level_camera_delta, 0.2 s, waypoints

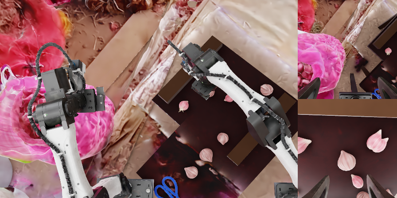R -8 1211 361, 1 100 -1, 66 0 75, 60. L -368 957 278, 1 91 42, 100 0 -2, 94. Camera 1280, -18 95 26, 98 19 0

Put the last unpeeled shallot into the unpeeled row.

R501508499499501500501 L500500500
